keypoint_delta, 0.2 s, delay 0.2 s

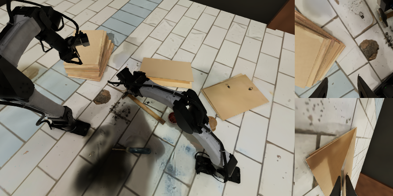R -15 648 487, 24 52 82, 6 -85 53, 6. L -335 518 490, 30 95 13, 43 -1 -90, 46. Camera 721, 1 88 47, 100 -2 0

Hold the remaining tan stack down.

R504527505493522480492534481 L500500500502500496498501504
